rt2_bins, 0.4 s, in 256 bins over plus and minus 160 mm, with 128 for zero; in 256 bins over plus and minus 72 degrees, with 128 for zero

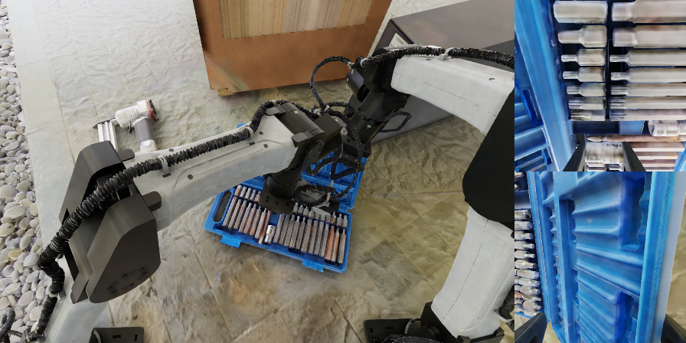R 358 -199 72, -21 29 -93, 91 -30 -30, 91. L 265 -56 55, -1 2 -100, -95 32 2, 29. Camera 56 0 566, 49 -2 -87, -2 -100 1

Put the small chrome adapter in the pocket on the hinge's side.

0 128 128 128 128 128 128 6 128 128 128 128 128 128 208
